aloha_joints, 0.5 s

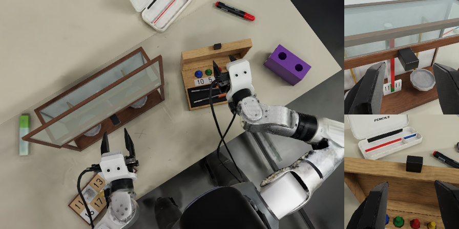R joints -9 -69 4 -42 88 18 -60, 314 -230 164, 91 -22 -35, -23 -97 1, 38. L joints -28 56 0 -53 -94 47 48, 293 84 210, 90 -37 -23, -38 -93 1, 40. Camera 151 26 952, 15 -10 -98, -54 -84 0
[-0.488, 0.978, 0.005, -0.920, -1.644, 0.823, 0.844, 0.49, -0.159, -1.202, 0.075, -0.728, 1.540, 0.320, -1.049, 0.47]

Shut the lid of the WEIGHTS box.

[-0.488, 0.978, 0.005, -0.920, -1.644, 0.823, 0.844, 0.49, -0.386, -1.084, 0.216, -0.694, 1.535, 0.344, -1.334, 0.48]
